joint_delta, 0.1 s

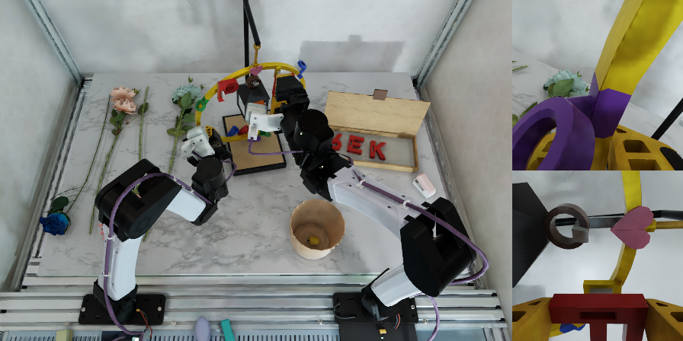R joints 37 87 57 32 19 -87, 422 -68 320, 96 29 4, -2 -8 100, 57. L joints -39 117 45 77 -52 -18, 431 119 144, 98 21 4, 19 -91 37, 12. Camera -158 -9 950, 50 -1 -87, -1 -100 1

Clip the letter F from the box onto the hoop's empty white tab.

R483498498500497500459 L500500500500500500488
